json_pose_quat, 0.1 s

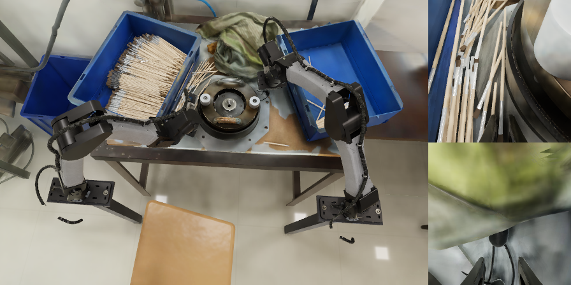R 455 -170 3, 32 7 -95, 20 -98 0, 36. L 302 107 8, 73 -20 -65, -33 -94 -7, 15. Camera -173 1 992, 36 1 -93, 7 -100 1
{"right": {"position": [0.455, -0.170, 0.003], "rotation": [0.017, -0.981, -0.098, -0.164], "gripper": 0.036}, "left": {"position": [0.302, 0.107, 0.008], "rotation": [0.037, 0.894, -0.165, 0.415], "gripper": 0.015}}

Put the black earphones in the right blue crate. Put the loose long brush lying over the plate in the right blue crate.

{"right": {"position": [0.457, -0.168, -0.002], "rotation": [0.019, -0.981, -0.103, -0.162]}, "left": {"position": [0.301, 0.104, -0.001], "rotation": [0.046, 0.898, -0.170, 0.404], "gripper": 0.014}}
